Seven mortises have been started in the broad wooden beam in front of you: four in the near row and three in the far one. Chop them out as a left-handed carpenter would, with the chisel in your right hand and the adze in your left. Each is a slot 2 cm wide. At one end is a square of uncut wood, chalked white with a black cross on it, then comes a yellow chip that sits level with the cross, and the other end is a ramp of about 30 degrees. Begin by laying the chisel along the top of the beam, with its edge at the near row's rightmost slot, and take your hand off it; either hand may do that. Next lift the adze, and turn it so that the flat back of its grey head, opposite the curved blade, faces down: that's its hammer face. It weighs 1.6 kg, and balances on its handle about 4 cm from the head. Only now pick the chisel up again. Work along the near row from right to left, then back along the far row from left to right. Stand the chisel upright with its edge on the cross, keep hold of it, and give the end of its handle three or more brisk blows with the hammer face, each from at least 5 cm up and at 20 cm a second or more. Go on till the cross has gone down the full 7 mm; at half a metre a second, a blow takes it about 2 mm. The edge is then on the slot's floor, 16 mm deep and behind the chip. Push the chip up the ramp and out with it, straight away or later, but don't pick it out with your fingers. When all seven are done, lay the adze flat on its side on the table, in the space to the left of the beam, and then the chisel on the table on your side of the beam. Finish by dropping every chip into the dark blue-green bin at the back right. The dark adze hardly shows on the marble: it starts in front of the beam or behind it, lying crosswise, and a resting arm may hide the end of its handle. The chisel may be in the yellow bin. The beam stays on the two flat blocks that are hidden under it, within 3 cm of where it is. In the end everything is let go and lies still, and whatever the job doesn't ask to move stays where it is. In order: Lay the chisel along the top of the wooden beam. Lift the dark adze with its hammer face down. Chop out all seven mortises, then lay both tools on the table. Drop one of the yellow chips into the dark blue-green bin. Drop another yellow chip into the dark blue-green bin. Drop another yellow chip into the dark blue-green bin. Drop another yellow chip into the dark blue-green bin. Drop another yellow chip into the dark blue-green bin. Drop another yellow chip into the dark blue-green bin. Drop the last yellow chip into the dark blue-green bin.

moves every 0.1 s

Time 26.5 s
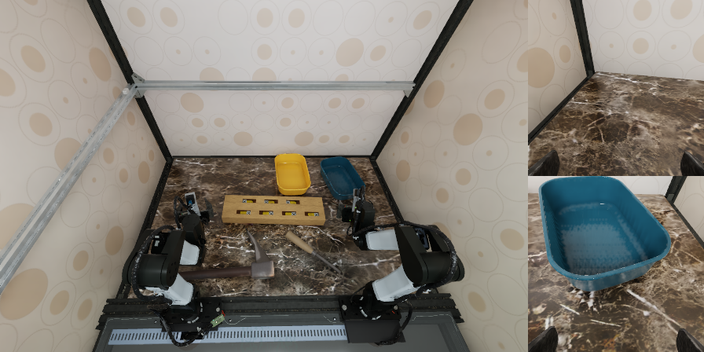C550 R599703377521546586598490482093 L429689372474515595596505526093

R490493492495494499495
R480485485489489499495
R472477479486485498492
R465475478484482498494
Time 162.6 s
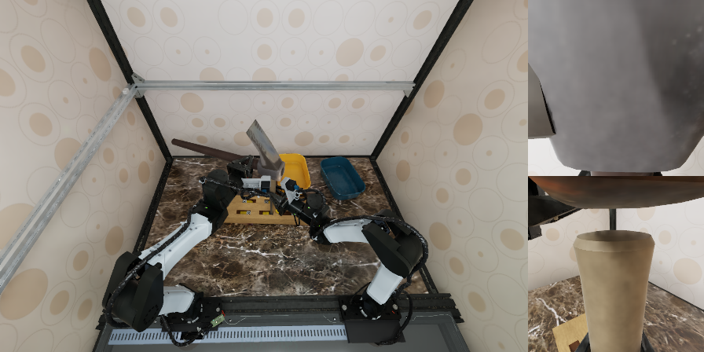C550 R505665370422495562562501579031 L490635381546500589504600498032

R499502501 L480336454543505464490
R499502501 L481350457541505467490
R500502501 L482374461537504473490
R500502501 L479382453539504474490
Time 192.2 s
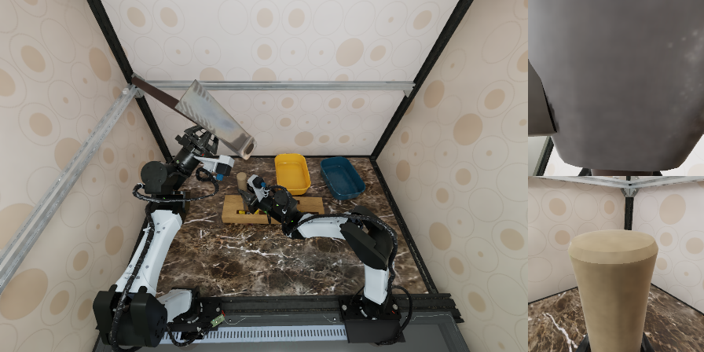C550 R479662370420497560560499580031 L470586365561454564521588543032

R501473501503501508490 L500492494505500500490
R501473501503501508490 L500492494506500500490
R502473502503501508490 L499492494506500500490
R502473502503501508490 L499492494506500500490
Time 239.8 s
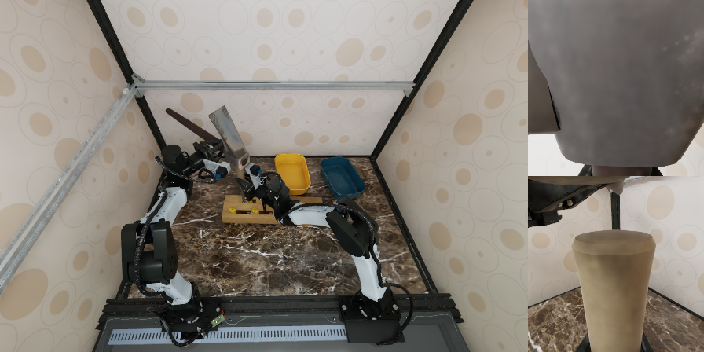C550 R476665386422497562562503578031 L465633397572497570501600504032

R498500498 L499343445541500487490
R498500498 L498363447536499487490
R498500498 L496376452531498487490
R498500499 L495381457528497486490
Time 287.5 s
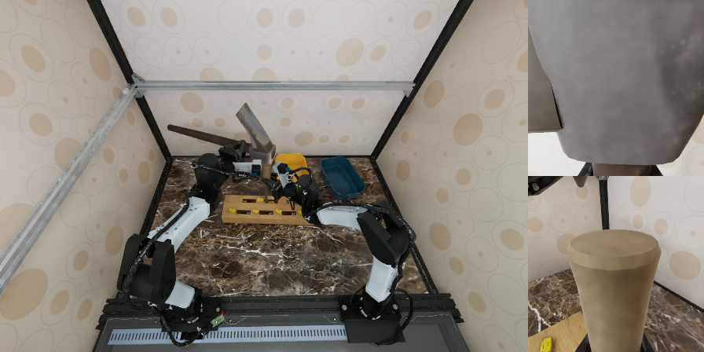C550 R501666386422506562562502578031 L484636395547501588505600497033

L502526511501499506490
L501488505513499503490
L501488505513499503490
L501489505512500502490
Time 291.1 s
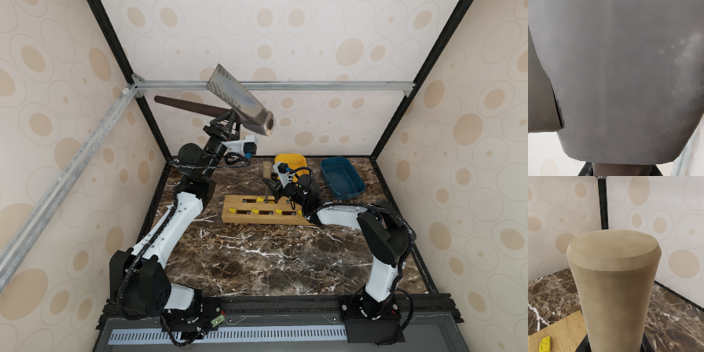C550 R502666386422506562562503578031 L481591384547458578528591532033

L495490496510497496490
L494483488512498496490
L495474483514500496490
L496467479516501496490
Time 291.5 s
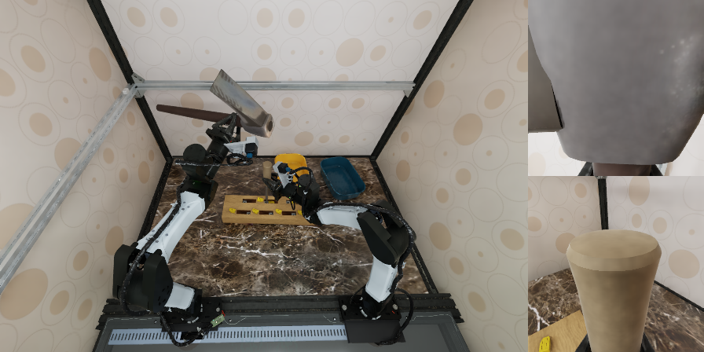C550 R502666386422506562562503578031 L480598389544464582527593526033

L497464478517501496490
L497464478518501496490
L503511501506499505490
L512605531484496522490
L511602530484496521490
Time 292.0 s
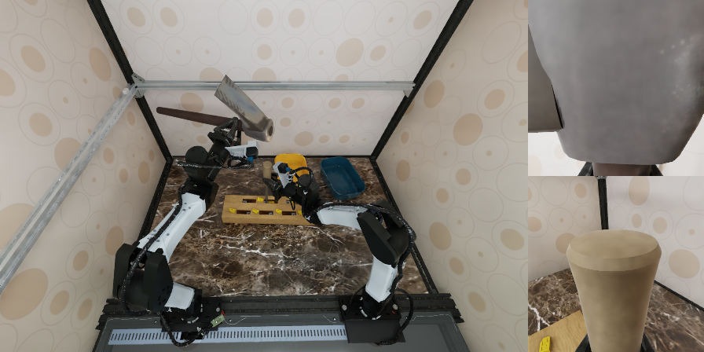C550 R502666386422506562562503578031 L481608391544472585519596521033

L512635534475497526490
L509593523483499518490
L504538507497501509490
L502486499511501504490
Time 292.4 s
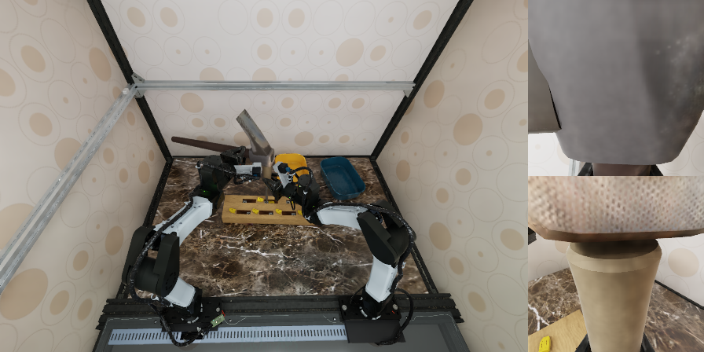C550 R502666386422507563563503578031 L483642398545505589507599491033

L502483498514501507490
L502484498513501506490
L502484498513502506490
L502485498512501505490
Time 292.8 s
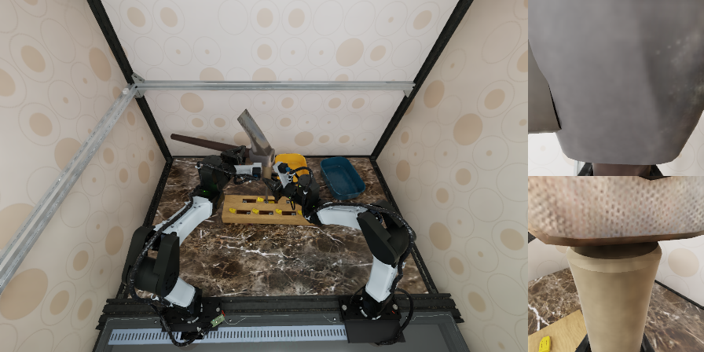C550 R502666386422507563563503578031 L483641398545504589504600494033

L501485498511501504490
L501487498510501503490
L501488499508501501490
L500490499507501500490
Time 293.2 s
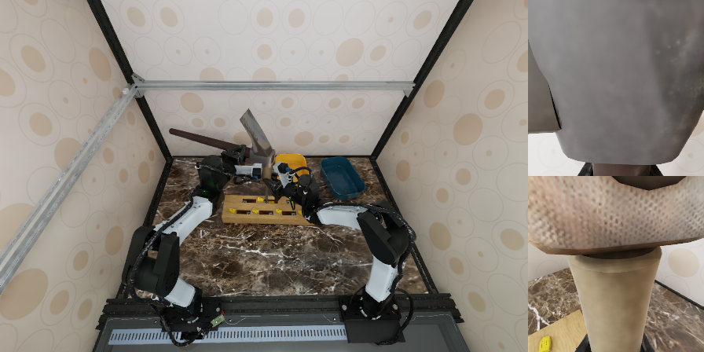C550 R502666386422507563563503578031 L483640398546502589500600498033

L500491499506500499490
L500492499505500498490
L500492499505500498490
L500492499504500498490
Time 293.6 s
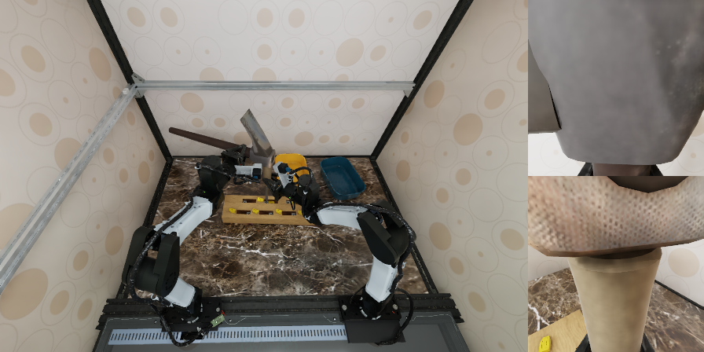C550 R502666386422507563563503578031 L483639398546501589499600499033

L500492499504500498490
L500492499504500498490
L498458495512501492490
L493385476528503479490
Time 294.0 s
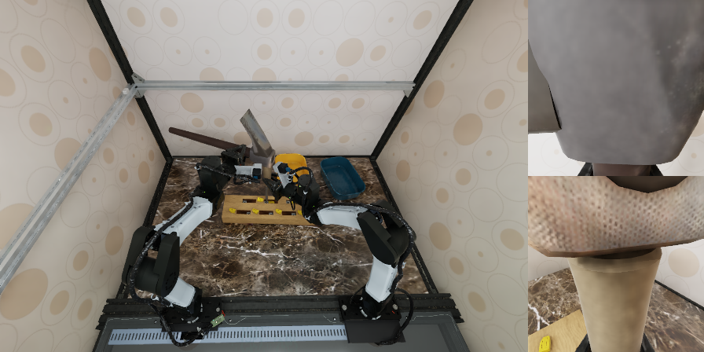C550 R502666386422507562563503578031 L483639398546501589499600500033

L494386477528503479490
L494389477528503480490
L494389477529502481490
L494388477529502482490
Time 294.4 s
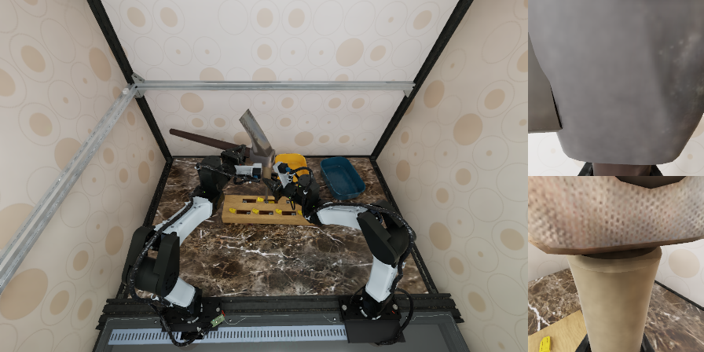C550 R502666386422506562563503578031 L483640398546501589501600498033

L494388477529502482490
L493388477529502482490
L493390477530502483490
R501502502 L494394478531502484490
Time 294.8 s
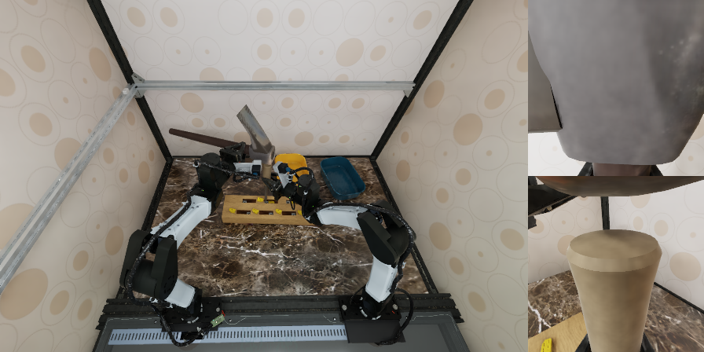C550 R501665386421505562562502579031 L483634397546499589506600498033

R501503502 L486335451547504474490
R501503501 L487353454544504477490
R501503501 L488380459540503481490
R501503501 L485386450541503481490
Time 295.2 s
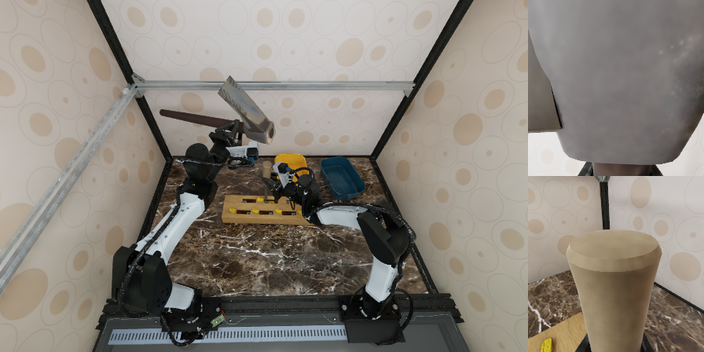C550 R501665386421505562562502579031 L481602388546471584523595521033

R501503501 L489423465532502486490
R501503501 L492453480523500490490
R501503501 L494476492516499493490
R501503501 L496491501510498495490
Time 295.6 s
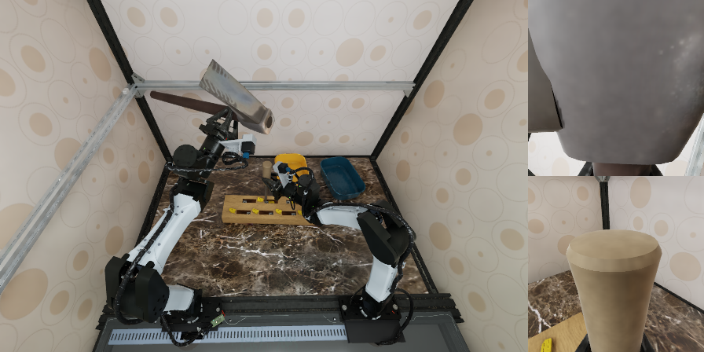C550 R501665386421505562562502579031 L480586380546453575531588536033

R501503501 L497498505507497496490
R501503501 L496498506507497496490
R501502501 L496498505507497496490
L496497505508497496490
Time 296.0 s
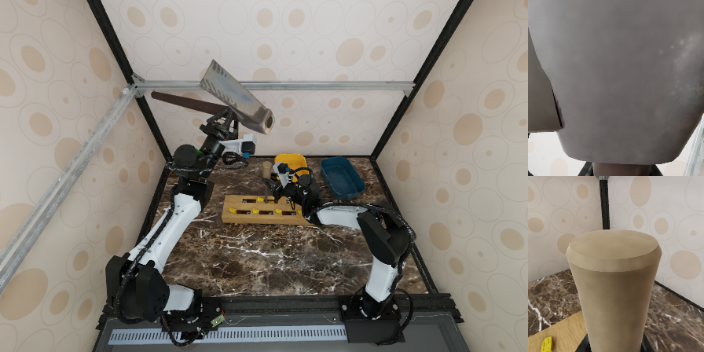C550 R501666386421506562562503579031 L480587381546454576531588535033

L496495503508497496490
L495489497510498496490
L494481488512499496490
L494473480514500496490
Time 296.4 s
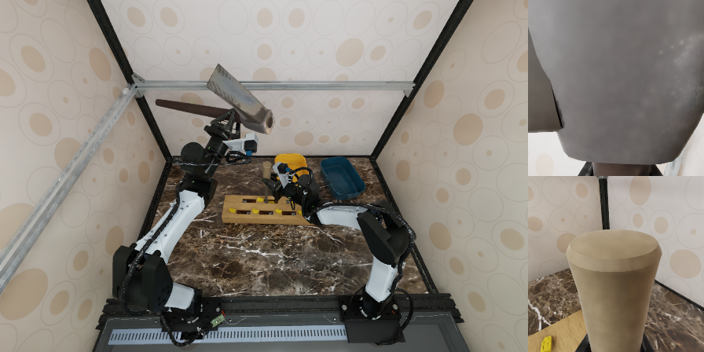C550 R502666386422506562562503578031 L480593387544459580529591530033

L495470476516501496490
L495470476516501496490
L495469476516501496490
L495467476517501496490
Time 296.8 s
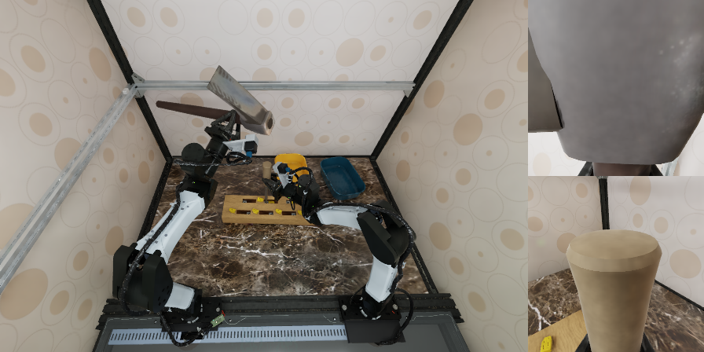C550 R502666386422506562562503578031 L480595388544460581529591529033

L494464475517501496490
L494464475518501496490
L494464475518501496490
L495464476517501496490
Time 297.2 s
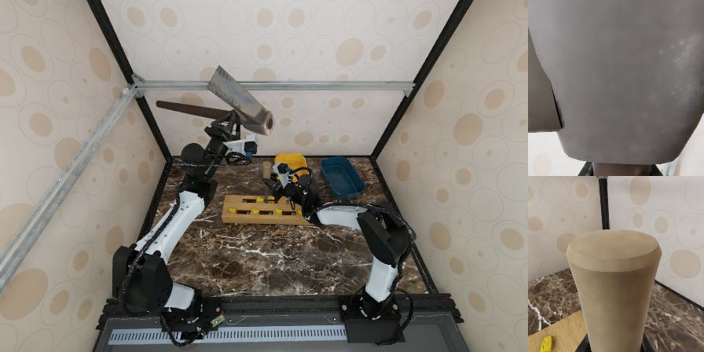C550 R502666386422506562562503578031 L480594387544460580529591529033

L495465477517500496490
L495467479516500496490
L495470482516500496490
L495472484515500496490
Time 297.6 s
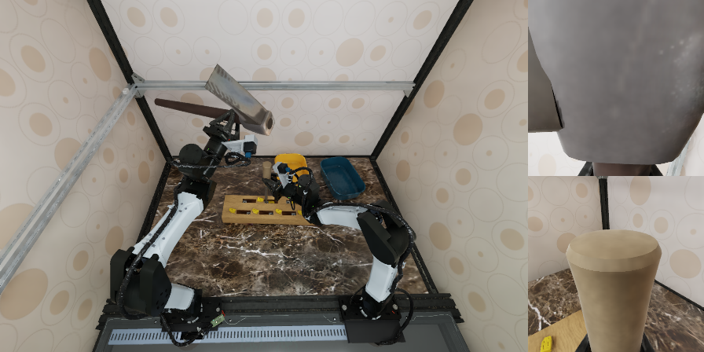C550 R502666386422506562562503578031 L480593385545459579530591530033

L495474485515500496490
L495473485515499496490
L495473485515499496490
R503499500 L495473485515499496490
R505498499 L495473485515499495490
R506498498 L495473485515499495490
R505498498 L494473485515499495490
R505498498 L494473485515499495490
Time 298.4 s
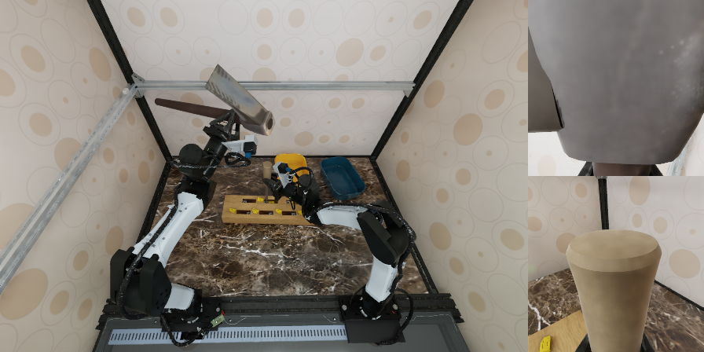C550 R502666386422506562562503578031 L480593385545459579530591530033

R504498497 L494473485515499495490
R504498497 L494473485515499495490
R504498497 L494473485515499495490
R503497497 L495473485515500495490
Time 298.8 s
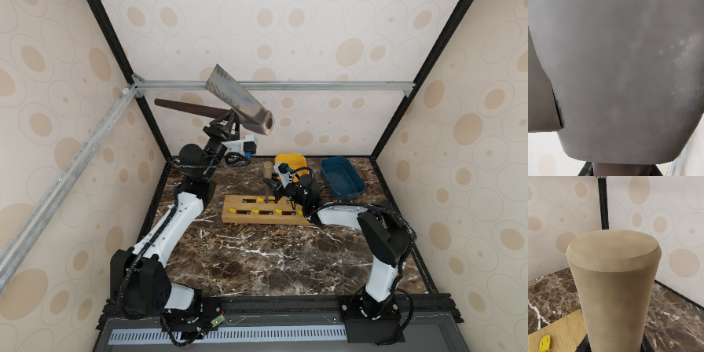C550 R502666386422507562562503578031 L480593385544459579530590531033

R502497497 L495473484515500496490
R501497498 L496473484515500496490
R500497498 L496473484515500496490
R500497499 L496472484515500496490
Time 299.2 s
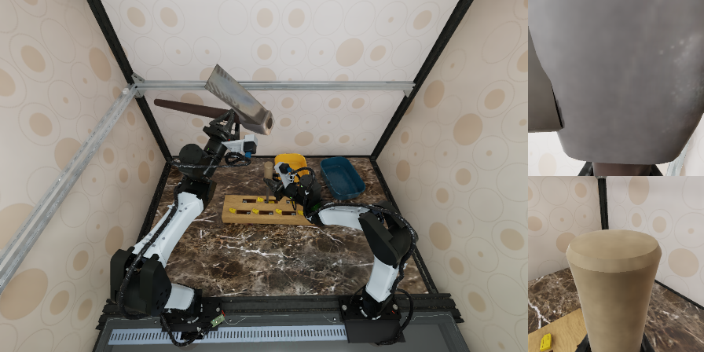C550 R503666385422507562562503578031 L480593385544459580530591531033

R500498499 L496472484515500496490
L495471483515500496490
L495470481516500496490
L495469480516500495490
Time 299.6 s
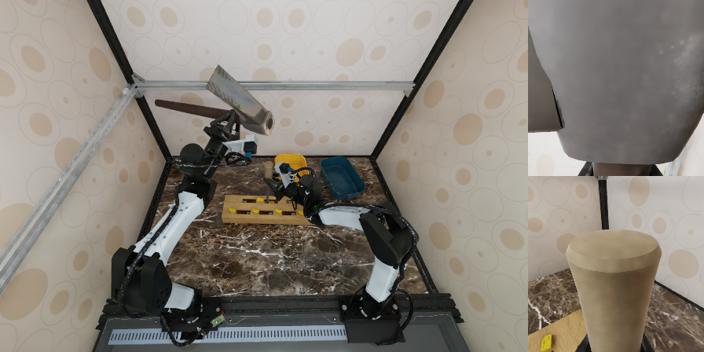C550 R503665385422506562562503578031 L480594386544459580529591530033

L495468480516500495490
R503502500499501500490 L502469482515501494490
R507503500499502499490 L509470483514501493490
R510505501499503499490 L514470484514501492490
R511505502499503499490 L517470485513501492490
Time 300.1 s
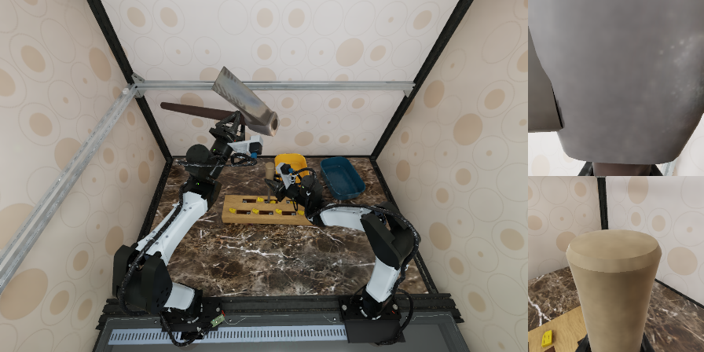C550 R504666385422507562563503578031 L484595386544460580531591528033

R511504502499503499490 L515467486514501492490
R511503502 L512462486515500491490
R512501501 L509456485515499490490
R512500501500503500490 L508450483516499488490
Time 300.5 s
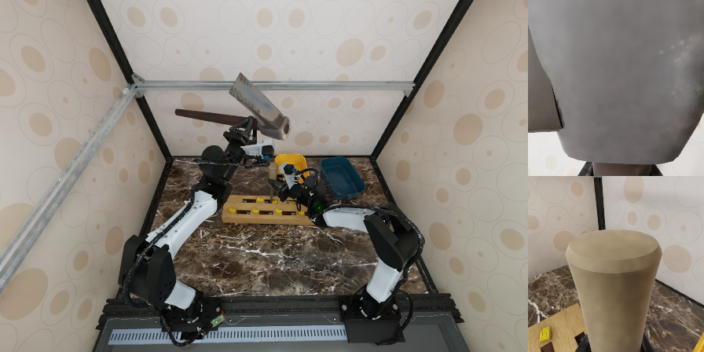C550 R507666385423507563564503577031 L493601388545465582531593522033

R512499501500503500490 L508445481518499487490
R511498500500503500490 L508441479519500487490
R512497501500503500490 L508439478520501487490
R512497501500503500490 L508439478520501486490
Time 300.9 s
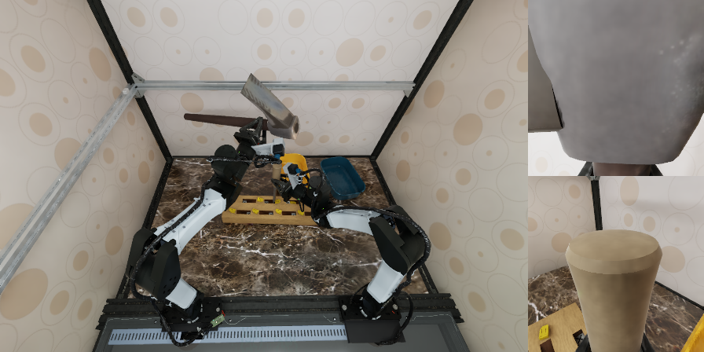C550 R511664384424507565565503576031 L501603390543468584533593519033

R512498502500503500490 L501439477520501487490
R511498501500503500490 L494439477520501488490
R511499501500503500490 L489439476521501488490
R511499500500503500490 L487437476521501488490
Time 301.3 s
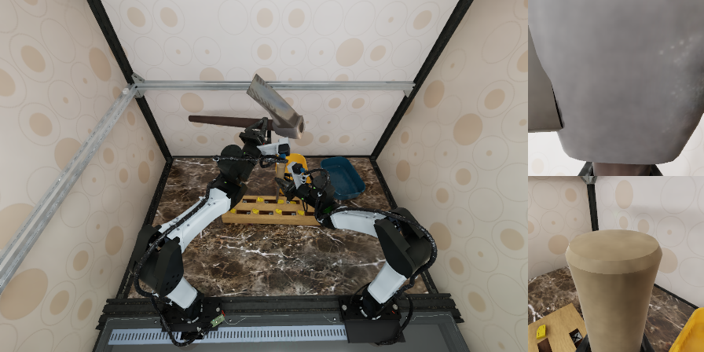C550 R515662384426506567567503574031 L503604390542468585533593518033

R511497500500503500490 L487437475522502488490
R511496500501503500490 L488437475522502489490
R509490499502503501490 L489439474522503489490
R507484497503502502490 L491446475521503490490
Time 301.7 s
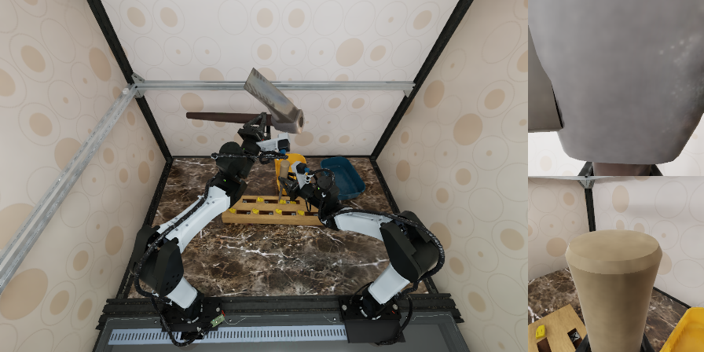C550 R517660383427504568568502573031 L503598390541464584536591521033

R506479496504502503490 L492456477519503491490
R505477495505501503490 L492464479517502492490
R512490499502499501490 L490467481516501492490
R517503502500497499490 L489467481516500491490
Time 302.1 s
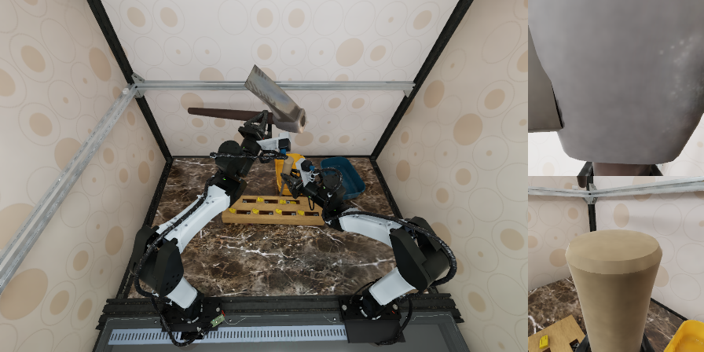C550 R520652381426498568568500574031 L504596389544463582536591522033

R518512504498495498490 L488467482515499490490
R513515503497494498490 L487467482515499490490
R507513500497494498490 L487467483515499490490
R503512498498494498490 L487467483515499490490
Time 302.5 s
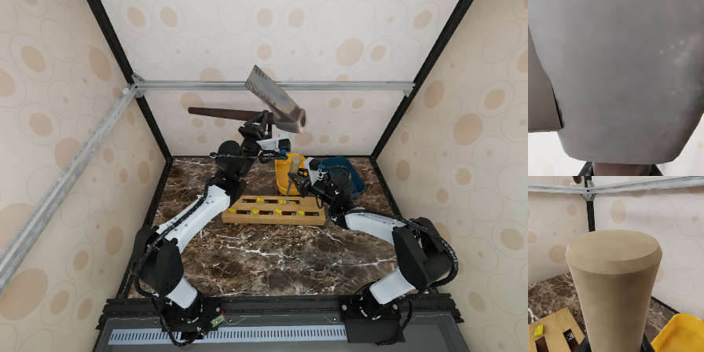C550 R526654383425499566566500575031 L504596389544463582536591522033

R503513499497495498490 L487467482515499490490
R502511500498496498490 L487467483515499490490
R500512501498497499490 L487467483515499490490
R499515500498498499490 L487467482515499490490
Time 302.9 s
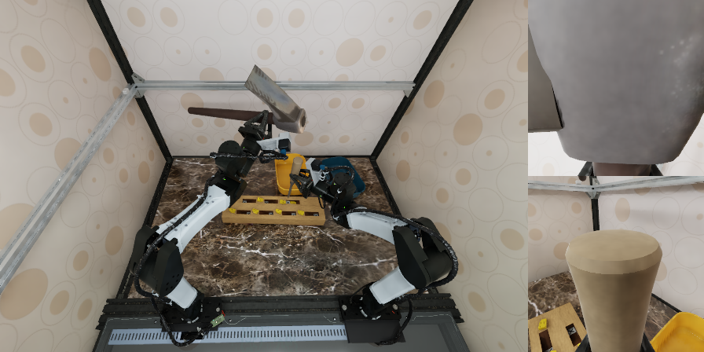C550 R527655382422500563563500578031 L504596389544463582536591522033

R499518501 L488467482515499490490
R499515502 L488467482515500491490
R499510504 L489467482515500491490
R499508505 L489466481516500491490
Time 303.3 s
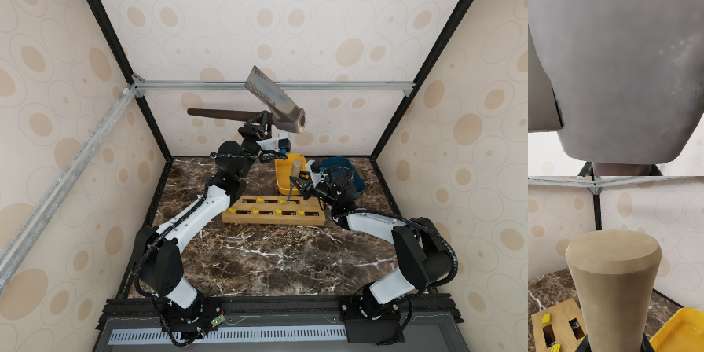C550 R527657381422502562562501578031 L503597389543463583535591522033

R499508505 L489465481516500491490
R499508505 L489463481516500490490
R498509505 L489462481516500490490
R499509504 L489461480517500490490
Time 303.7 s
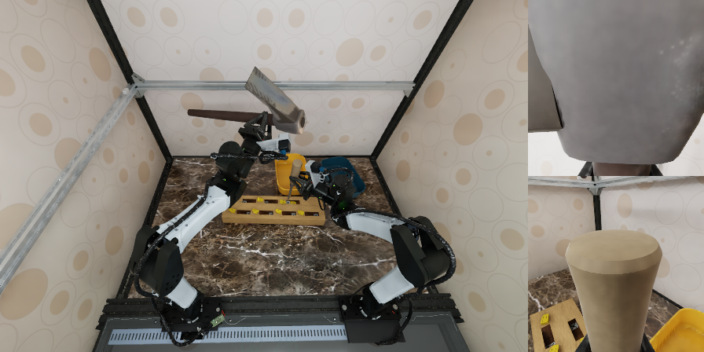C550 R527658382422502562562501578031 L504598389543464583535591521033

R499506503 L488461480517500490490
R500502501 L488461481517500490490
L488461481517500490490
L489461480517500490490
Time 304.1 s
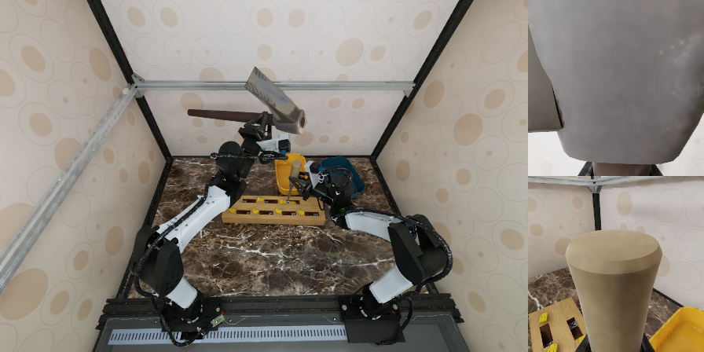C550 R527659382422502562562501578031 L504598389543464583535591521033

L489461481517500490490
L489461481517500490490
L488461481517500490490
R500504501 L488461481517500490490
R499507502498500499490 L489461481517500490490
R499508502 L489461481517500490490
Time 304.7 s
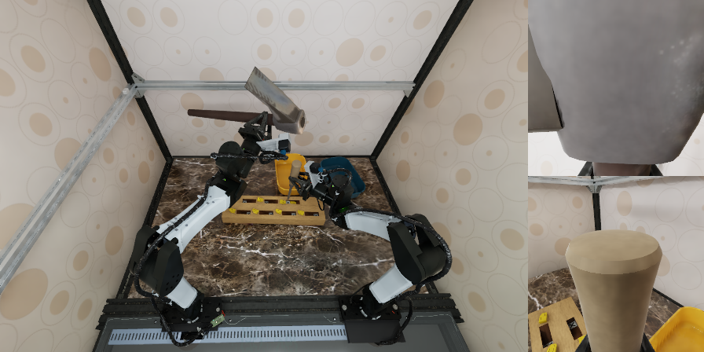C550 R527660382422502562562501578031 L504598389543464583535591521033

R499509502497500499490 L489461481516500490490
R499509502 L489461481517500490490
R499509502 L488461481517500490490
R499509502497500499490 L488462481516500490490
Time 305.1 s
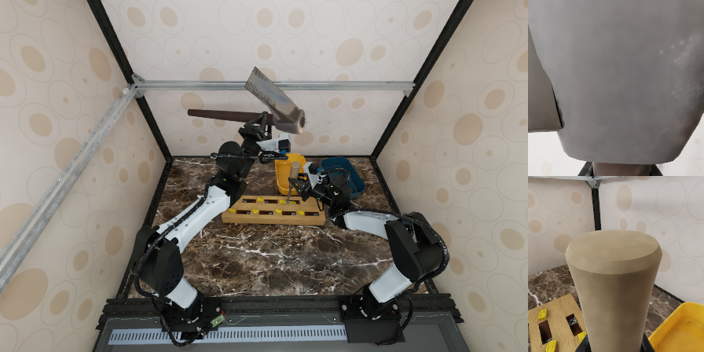C550 R527662383422504562562502578031 L504598389543464583535591521033

R499509502 L489462481516500490490
R500507501 L489462481516500490490
R499509502497500499490 L489462481516500490490
R499509502 L489463482516500490490
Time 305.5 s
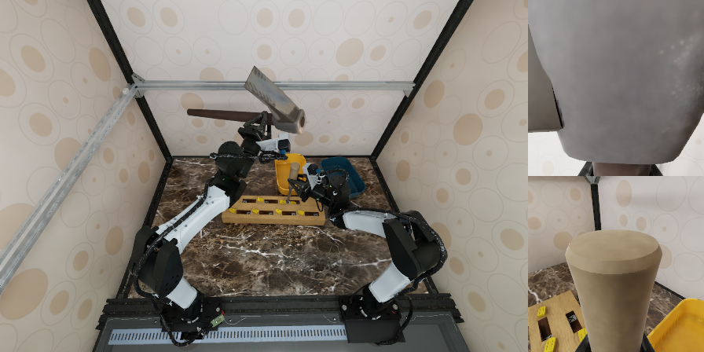C550 R527664383422505562562503578031 L503597389543464583535591522033

R500508502 L489464483516500491490
R499511502497500499490 L489465483516500491490
R499514503496500498490 L490465483516500491490
R499515503495500498490 L490465483516500491490
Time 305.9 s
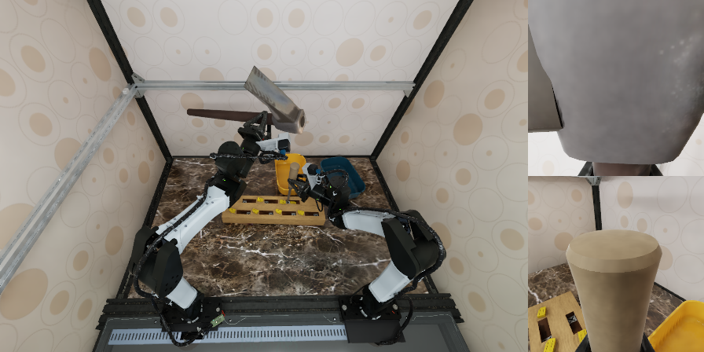C550 R526664383421504562562502579031 L503597389543464583535591522033

R499518503494500498490 L490465483516500491490
R500500500500500500490 L490465483516500491490
L490465483516500491490
L490465483516500490490
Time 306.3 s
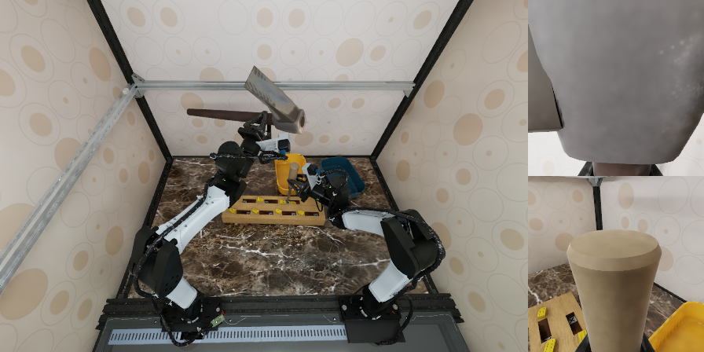C550 R526664383421503561561502579031 L503597389543464583535591522033

L490464483516501490490
L498494495509499497490
L512560514496496514490
L521628526483495530490
L520622525483495527490
L518626522480496527490
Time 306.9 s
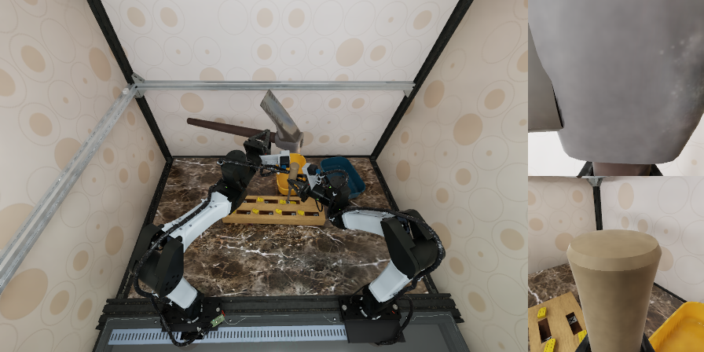C550 R526664383421503561561502579031 L506623393546488588511599508033

L513580515489498516490
L507532506501499505490
L503494503510499498490
L503493503511499499490
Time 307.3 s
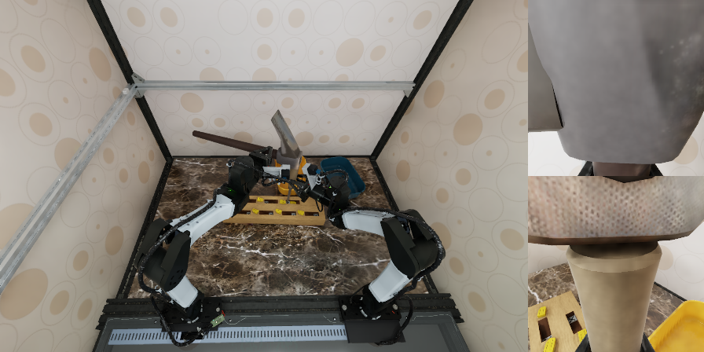C550 R526665383421504561562502579031 L507639394546505589501600494033

L503493503511499499490
L503493503510499498490
L503493503510499498490
L503494503509499497490
